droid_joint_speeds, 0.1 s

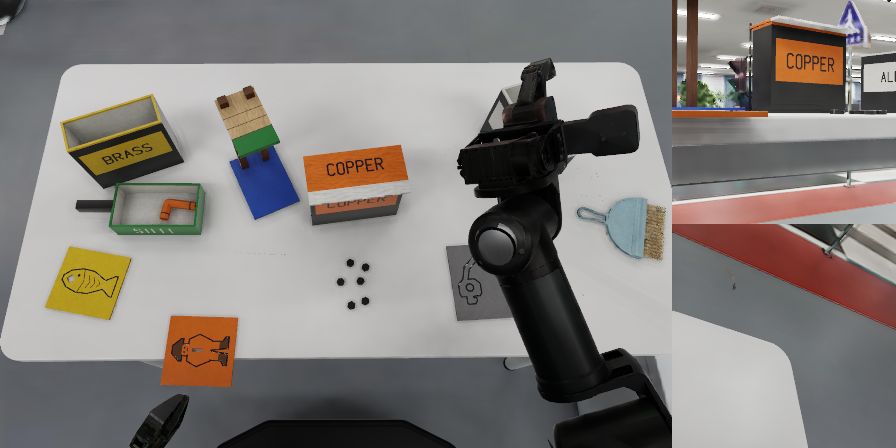R joints -22 -16 21 -102 -61 -16 -81, 588 -330 219, 65 -58 -50, -73 -29 -62, 94. L joints 16 61 -70 -87 -45 20 75, 176 252 4, 86 -52 0, -1 0 -100, 32. Camera 145 8 848, 37 -1 -93, 0 -100 1

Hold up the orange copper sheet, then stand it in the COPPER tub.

[0.00, 0.00, 0.00, 0.00, 0.00, 0.00, 0.00, 0.01, -0.10, -0.03, 0.01, -0.12, -0.04, 0.04, -0.20, 0.67]
